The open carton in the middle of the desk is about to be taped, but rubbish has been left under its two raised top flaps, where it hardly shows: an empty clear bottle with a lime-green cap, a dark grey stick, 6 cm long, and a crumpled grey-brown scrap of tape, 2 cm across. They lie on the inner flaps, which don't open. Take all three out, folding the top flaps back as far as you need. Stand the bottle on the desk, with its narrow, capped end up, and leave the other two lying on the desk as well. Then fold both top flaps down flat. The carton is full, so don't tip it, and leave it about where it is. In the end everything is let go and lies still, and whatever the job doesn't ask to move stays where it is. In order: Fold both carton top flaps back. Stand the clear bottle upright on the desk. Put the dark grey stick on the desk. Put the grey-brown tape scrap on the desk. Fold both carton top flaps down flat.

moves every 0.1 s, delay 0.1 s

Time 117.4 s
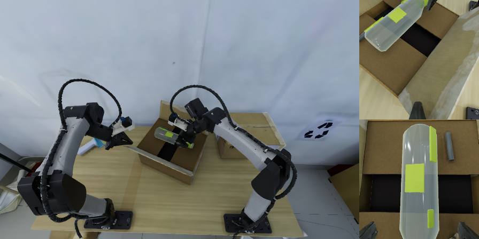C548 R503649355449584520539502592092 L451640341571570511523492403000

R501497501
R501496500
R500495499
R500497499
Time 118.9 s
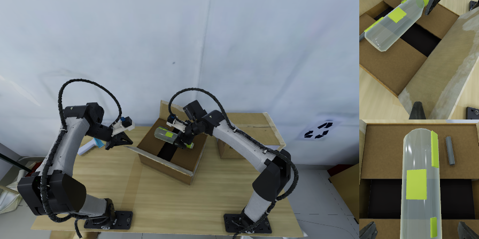C548 R501650355447582523539500592092 L451640341571570511523492403000

R491524509
R492521509
R493518508
R493518507
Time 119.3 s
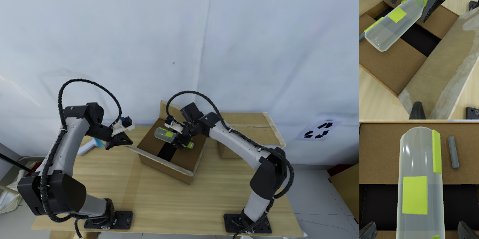C548 R498654357447582523539500592092 L451640341571570511523492403000

R493520506
R493520507
R494519506498500498500
R496516506
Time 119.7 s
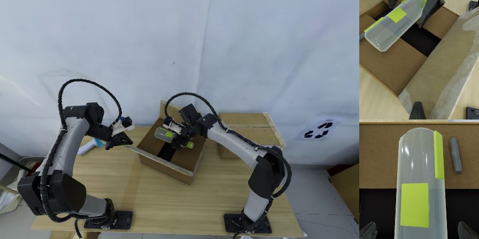C548 R496656357447582523539500592092 L451640341571570511523492403000

R498514505
R498512504
R499512504
R499512503
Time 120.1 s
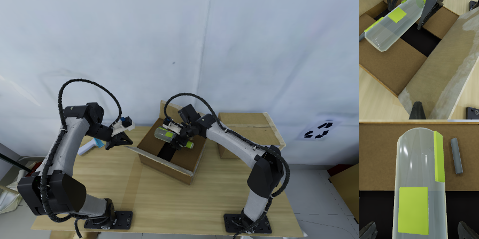C548 R496657358447582523539499592092 L451640341571570511523492403000

R499513503498501498500
R499511503498501498460
R500507502499501499460
R500502501500500499464
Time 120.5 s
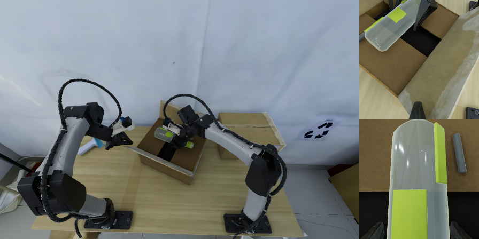C548 R496660358448583522539500592065 L451640341571570511523492403000

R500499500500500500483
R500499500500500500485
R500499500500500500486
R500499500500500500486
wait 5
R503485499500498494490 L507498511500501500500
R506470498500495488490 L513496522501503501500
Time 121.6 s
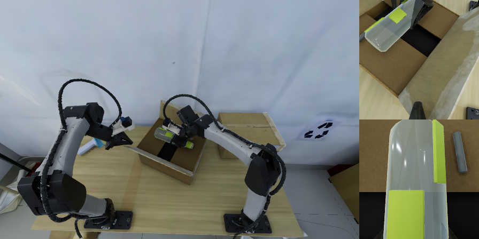C548 R496660359449583522540500592053 L451639341571570511523493403000

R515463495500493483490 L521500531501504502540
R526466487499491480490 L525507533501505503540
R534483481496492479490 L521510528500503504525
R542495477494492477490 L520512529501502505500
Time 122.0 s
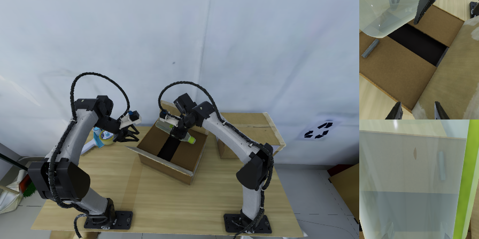C548 R496646361456587524535492593053 L458639350571570508517494402039

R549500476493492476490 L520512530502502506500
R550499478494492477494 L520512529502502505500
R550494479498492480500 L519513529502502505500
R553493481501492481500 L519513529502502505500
